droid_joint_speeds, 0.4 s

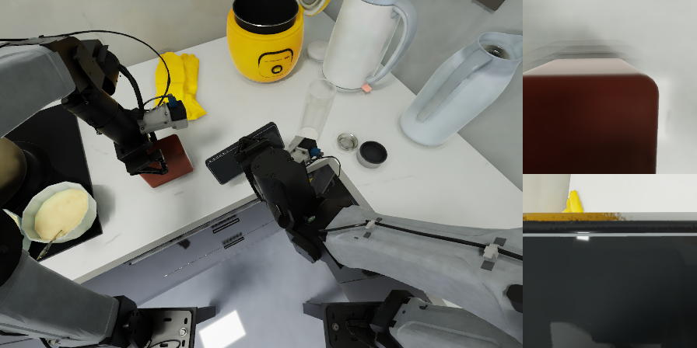R joints 45 86 31 30 19 88, 324 13 115, 84 36 -41, -29 -33 -90, 73. L joints 5 104 81 -67 14 69, 337 218 99, 3 -25 -97, -90 -43 8, 92. Camera 53 0 549, 46 -2 -89, -2 -100 1

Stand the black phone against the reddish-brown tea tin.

[0.00, 0.00, 0.01, -0.01, 0.00, 0.00, 0.35, 0.07, -0.08, -0.08, -0.13, 0.45, -0.01, 0.00]
